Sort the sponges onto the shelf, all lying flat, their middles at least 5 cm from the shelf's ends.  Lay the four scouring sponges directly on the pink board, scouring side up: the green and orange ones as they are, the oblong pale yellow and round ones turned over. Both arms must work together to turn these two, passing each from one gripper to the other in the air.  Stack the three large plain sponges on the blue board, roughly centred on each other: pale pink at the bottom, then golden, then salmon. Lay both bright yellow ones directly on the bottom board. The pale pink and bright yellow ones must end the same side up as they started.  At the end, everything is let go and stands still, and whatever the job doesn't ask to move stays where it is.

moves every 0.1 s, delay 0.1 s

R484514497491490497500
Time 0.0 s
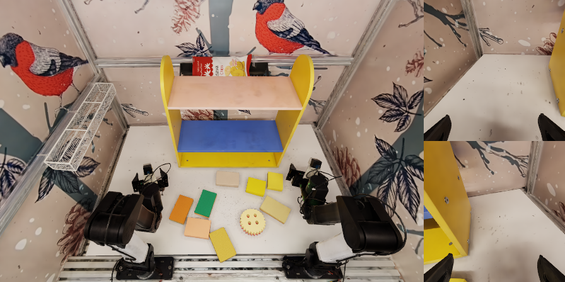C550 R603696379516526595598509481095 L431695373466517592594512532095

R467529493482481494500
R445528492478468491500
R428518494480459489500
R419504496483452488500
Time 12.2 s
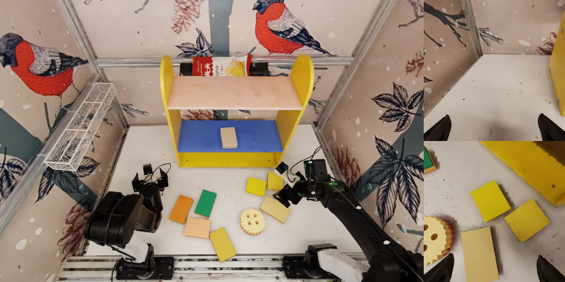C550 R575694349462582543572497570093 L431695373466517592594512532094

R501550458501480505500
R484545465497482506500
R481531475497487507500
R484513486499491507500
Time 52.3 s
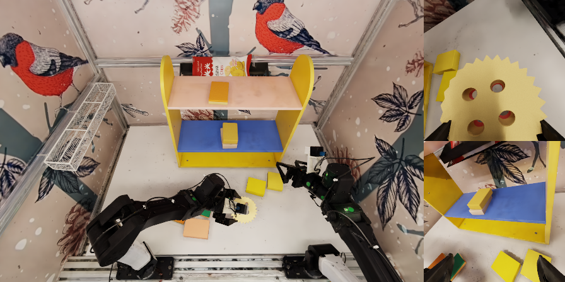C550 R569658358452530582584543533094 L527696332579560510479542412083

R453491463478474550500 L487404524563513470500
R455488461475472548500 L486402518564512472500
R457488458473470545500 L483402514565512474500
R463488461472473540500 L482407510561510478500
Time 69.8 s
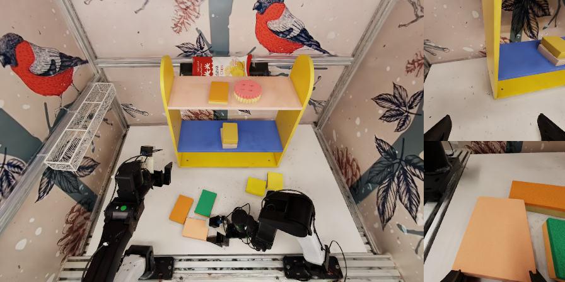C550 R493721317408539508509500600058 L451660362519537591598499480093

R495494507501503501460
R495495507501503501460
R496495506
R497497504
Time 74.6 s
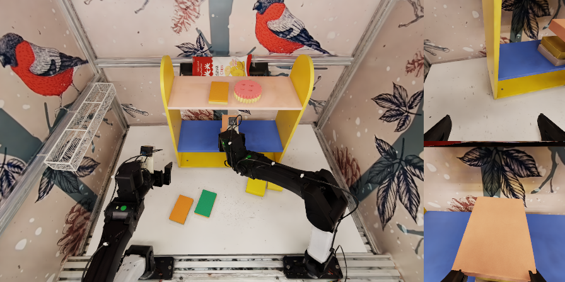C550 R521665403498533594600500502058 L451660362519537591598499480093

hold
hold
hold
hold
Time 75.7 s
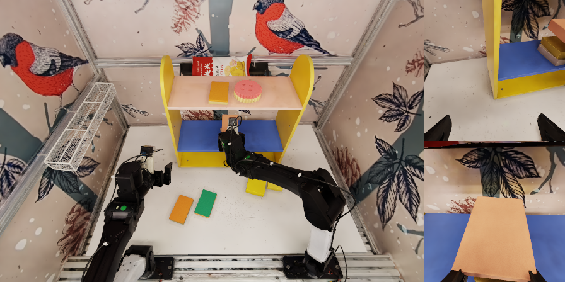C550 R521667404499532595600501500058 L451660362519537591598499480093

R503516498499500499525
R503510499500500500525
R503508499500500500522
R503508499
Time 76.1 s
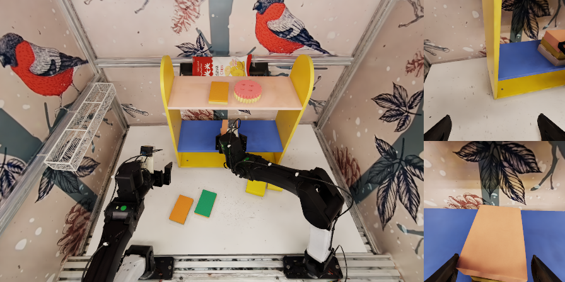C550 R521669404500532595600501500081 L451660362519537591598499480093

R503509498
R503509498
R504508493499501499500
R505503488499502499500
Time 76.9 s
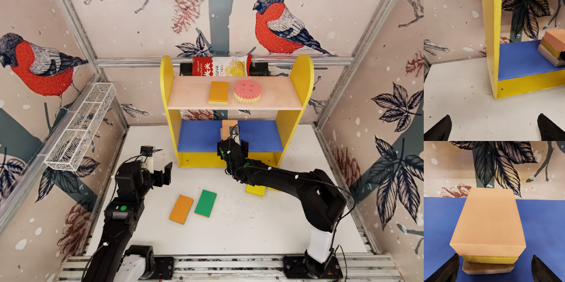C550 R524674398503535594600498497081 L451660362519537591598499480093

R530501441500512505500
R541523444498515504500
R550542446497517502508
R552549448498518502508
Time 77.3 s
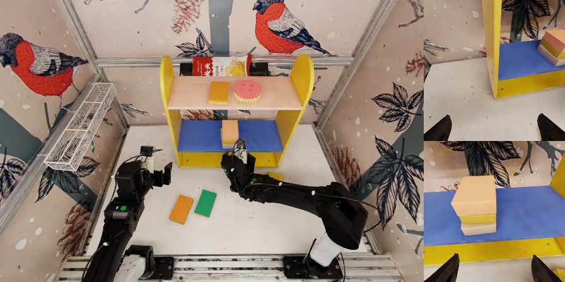C550 R531676380510535593599502489083 L451660362519537591598499480093

R545543454502515506509
R538536460505513510505
R533543472504510506500
R529551482502508501500
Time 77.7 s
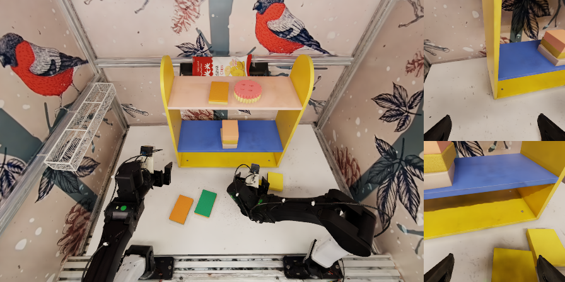C550 R545695365521538590597502476093 L451660362519537591598499480093

R520542492501505498500
R513531496499503496500
R504509500
R502498502502502501500
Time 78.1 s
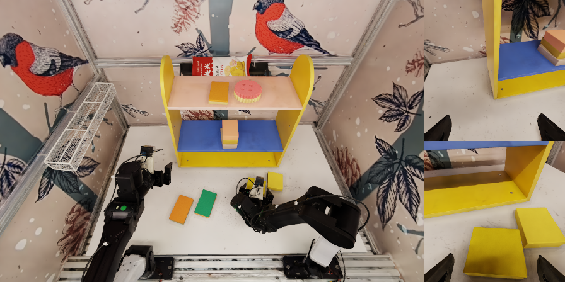C550 R550709361525539589596500473093 L451660362519537591598499480093

R503499500
R504500499
R504500499500502497500
R504501498500501497500
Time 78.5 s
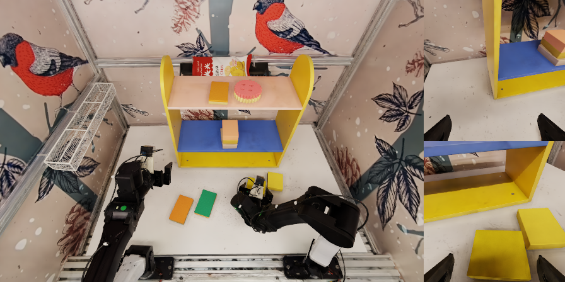C550 R550708361525539589596502472093 L451660362519537591598499480093

R504501498500501497500
R503501499500501497500
R503501499
R502502499
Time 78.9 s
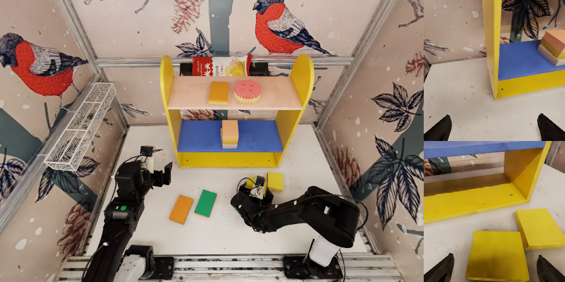C550 R551708361526538589596502471093 L451660362519537591598499480094

hold
hold
hold
hold
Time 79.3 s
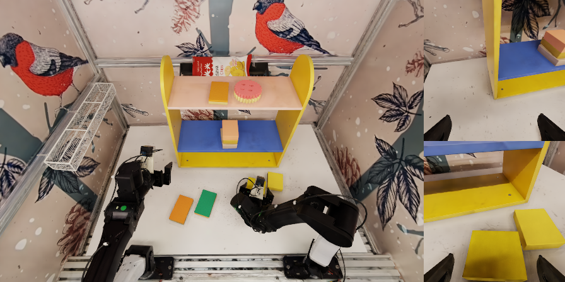C550 R551708361527537589596500471093 L451660362519537591598499480094

hold
R497502503501500502500
R494505506503500505500
R495513508503500504500
R497518509502500504500
R500521508501500502500
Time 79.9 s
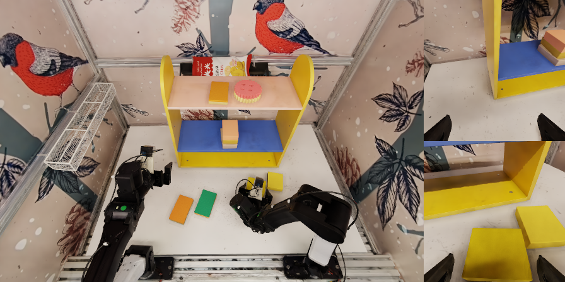C550 R551712362527537589595500470093 L451660362519537591598499480094

R501521506
R500517504500499501500
R500514502499499501500
R498505503
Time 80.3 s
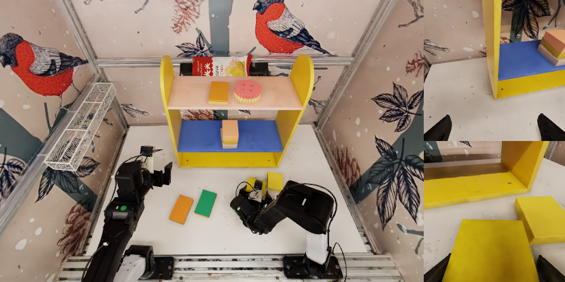C550 R553720363530537588595498469093 L451660362519537591598499480094

R497500503500498503500
R496498503501498503460
R496499502501498503460
R496500501500498503460
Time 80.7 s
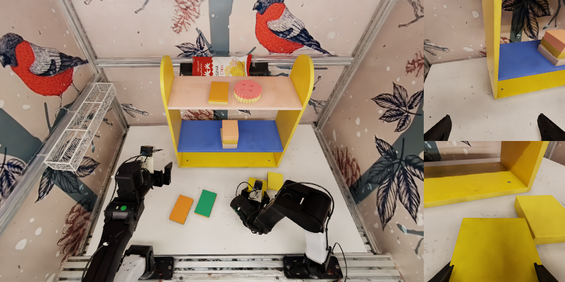C550 R553720363530537588595498469074 L451660362519537591598499480094

R497500501500498503460
R497501501499498502460
R497501501499498502460
R497500501
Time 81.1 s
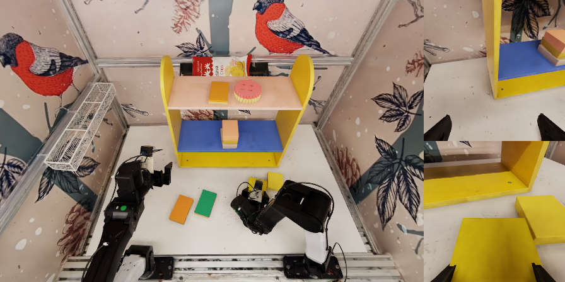C550 R553720364529537588595498469072 L451660362519537591598499480094

R497500501
hold
hold
hold
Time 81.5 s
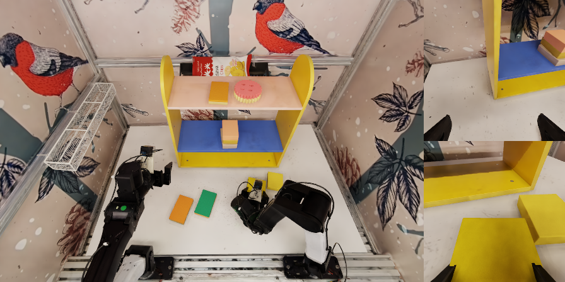C550 R552721364528538588595499470072 L451660362519537591598499480094

hold
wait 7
R502498498499501498490
R504498496498501496490
R503491495497501496490
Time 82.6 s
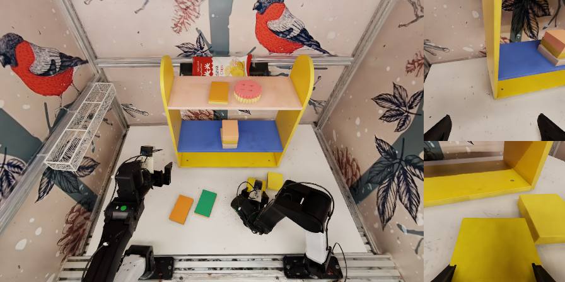C550 R552721363528539588596498470072 L451660362519537591598499480094

R500486494498501496490
R488471500502499502490
R476461507506497507490
R471460515509493508490
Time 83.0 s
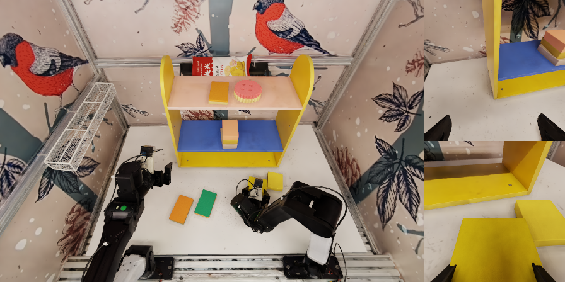C550 R552715363528539588596498471072 L451660362519537591598499480094

R470464523509489506490
R471474530510486502490
R470477537511484501490
R471487544512482500490
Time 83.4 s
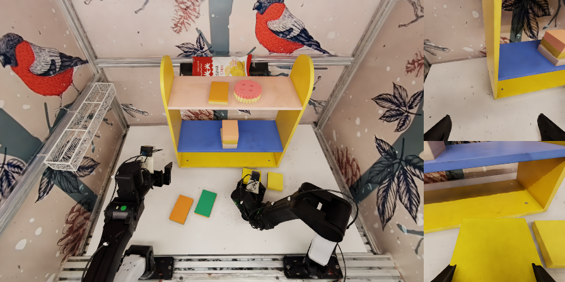C550 R544705371516532593598506481072 L451660362519537591598499480094

R470497547512481498490
R474512552509482496490
R478522556507484495490
R482516553506489497490
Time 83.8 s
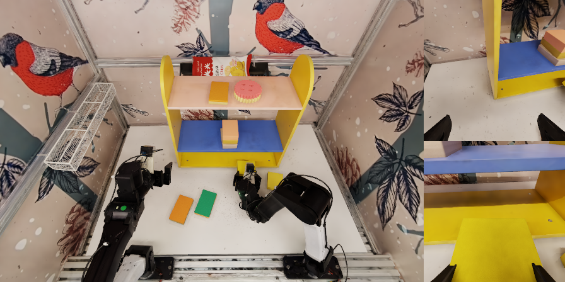C550 R541711384507528596600501492072 L451660362519537591598499480094

R485507547507492500490
R485499533507494502490
R487500524506495503490
R490505513503496502490
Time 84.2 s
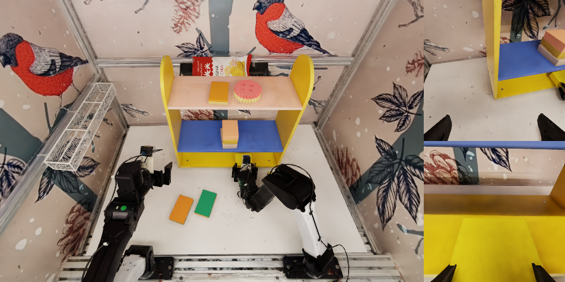C550 R540715398504525597600498496072 L451660362519537591598499480094

R492507507502497502490
R493503505502497502490
R494501505503498502490
R494500504503498502490
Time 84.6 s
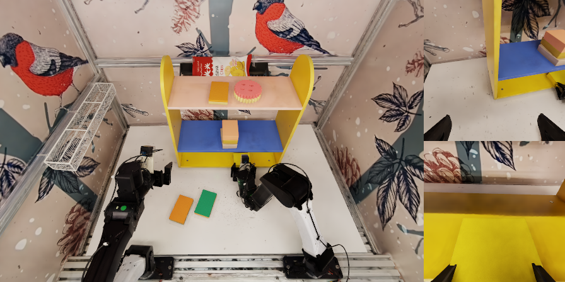C550 R539717399502525597600498498071 L451660362519537591598499480094

R494500504503498502490
R494500504502498502490
R494500504502498502490
R495500503
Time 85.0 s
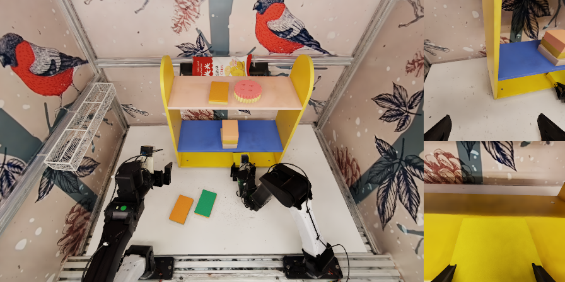C550 R539717399501524597600499499071 L451660362519537591598499480094

R497499502
hold
hold
hold
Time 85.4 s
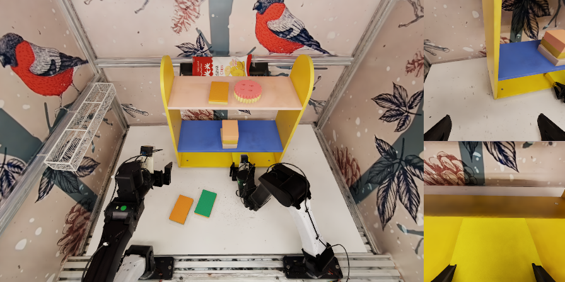C550 R538717400500523597600500500071 L451660362519537591598499480094

hold
hold
R501501500500501500524
R501501500500501500524
R501501500500501500521
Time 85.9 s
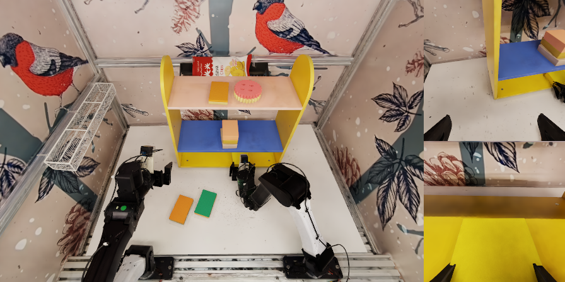C550 R537717400500523597600500500083 L451660362519537591598499480094

hold
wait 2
R501498496
R502496492
R503495484500502500500
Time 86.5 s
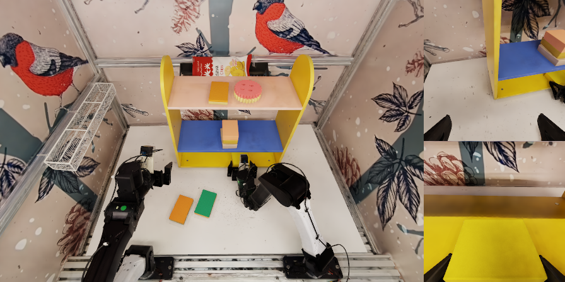C550 R538717400500523597600500500094 L451660362519537591598499480094

R505493476499502499500
R506490466496502497500
R507487460494502495500
R517476462493504497500
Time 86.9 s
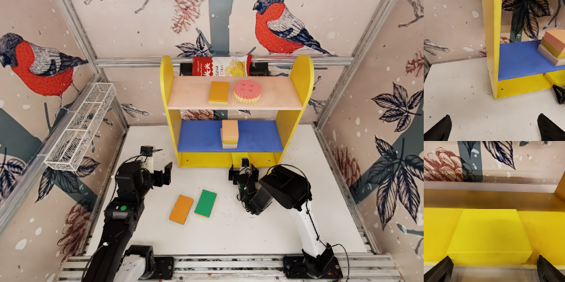C550 R539717393502525597600497499094 L451660362519537591598499480094

R528468465493506498500
R547468462491508500500
R560473458490509500500
R568483455490510501500
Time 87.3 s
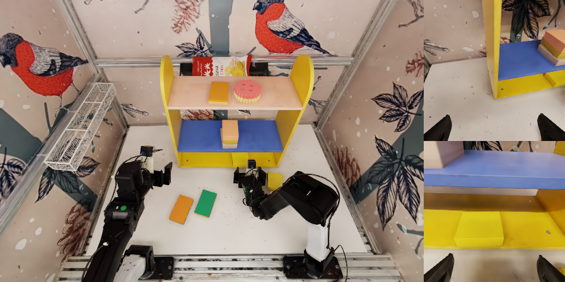C550 R548703381506529595600498495094 L451660362519537591598499480094

R572490457491511502500
R561493464496510505500
R550492471501508508500
R533518480498505503500
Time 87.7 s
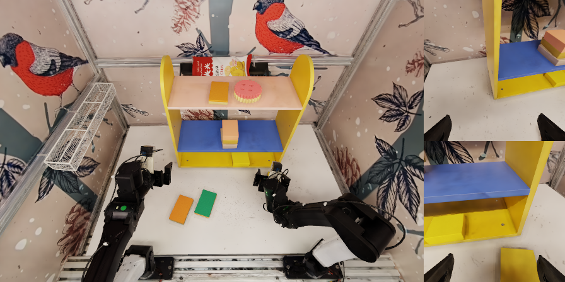C550 R567695372515530594599503483094 L451660362519537591598499480094

R522543485492502499500
R511547490490500497500
R506536492492499498500
R501512496
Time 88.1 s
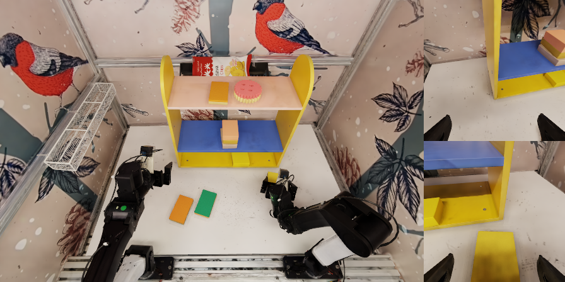C550 R575706368521537590598498479094 L451660362519537591598499480094

R500504497
R500502496
R501504495
R502505494
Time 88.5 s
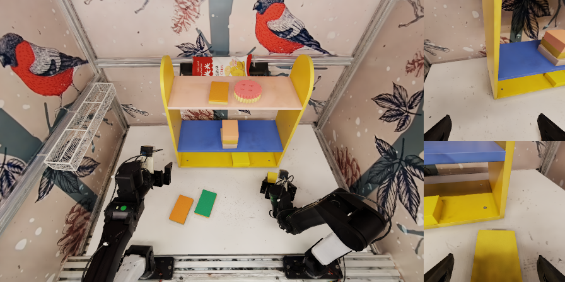C550 R575707368520537591598499479094 L451660362519537591598499480094

R502505494
R502505495
R501502497
hold
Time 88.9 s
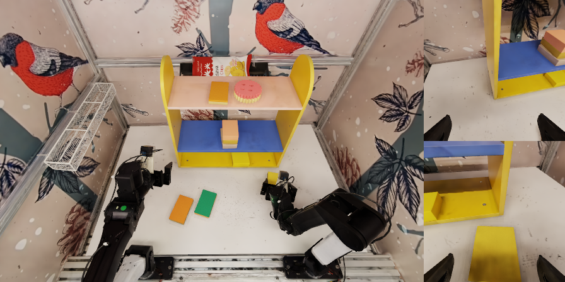C550 R575708367519538590598499479094 L451660362519537591598499480094

hold
hold
hold
R498496502503500502500
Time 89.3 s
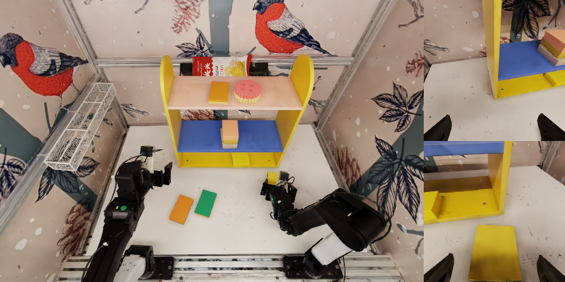C550 R575709367519538590598500480094 L451660362519537591598499480094

R497494505506499503500
R497500505505499503500
R498508505503499501500
R499514504
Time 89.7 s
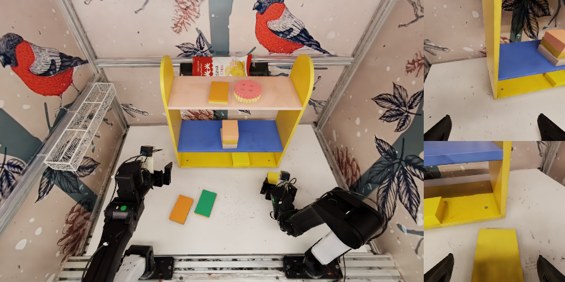C550 R575709368518536592598503480094 L451660362519537591598499480094

R500516504
R500515504
R500514504501499499500
R499512504
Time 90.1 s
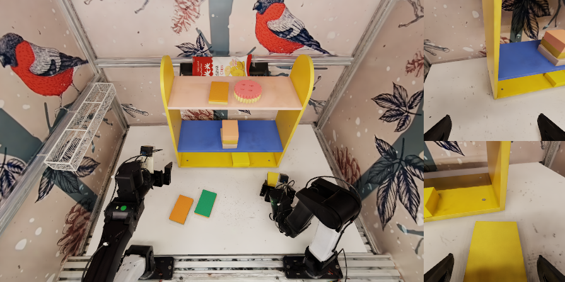C550 R576715368518537591598503479094 L451660362519537591598499480094

R499512504501499499500
R500513503499499498500
R500512502498499497500
R499505503
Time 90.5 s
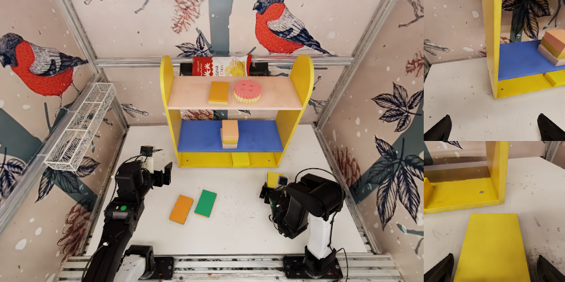C550 R576719368518538591598502479094 L451660362519537591598499480094

R498501504501499498500
R497500504501499498460
R498500504501499498460
R498502503500499498460
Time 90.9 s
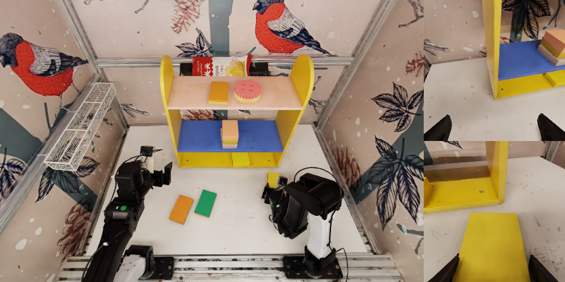C550 R576719368518538591598502480067 L451660362519537591598499480094

R498502503500499498460
R498503503499499498460
R498503503499499498460
R498502503
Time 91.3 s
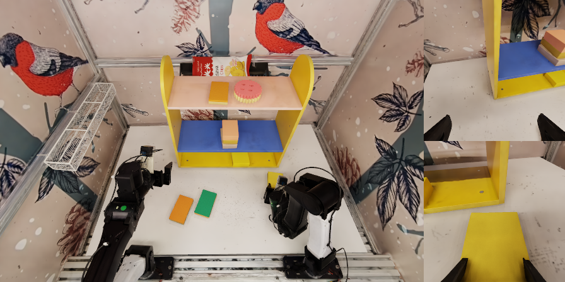C550 R576719369518538591598502480058 L451660362519537591598499480094

R499502502
hold
hold
hold
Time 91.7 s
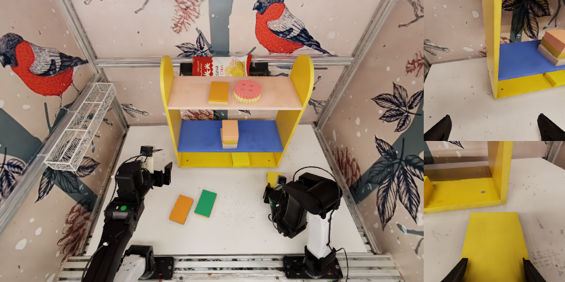C550 R576720369518538591598501481058 L451660362519537591598499480094

hold
R501503497498501499490
R502505495496501497490
R503502493495501497490
R504497492495501497490
R507494488493502495490
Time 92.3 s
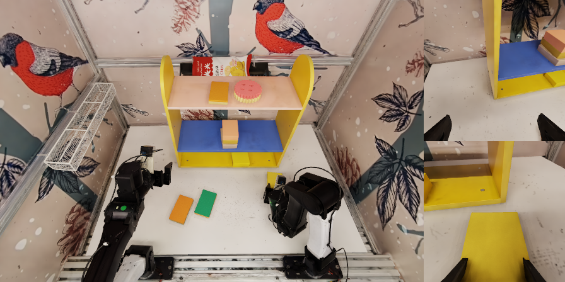C550 R576720369518539590598499481058 L451660362519537591598499480094

R509493485492503494490
R500478487497502497490
R490464491502502500490
R466468495503498502490
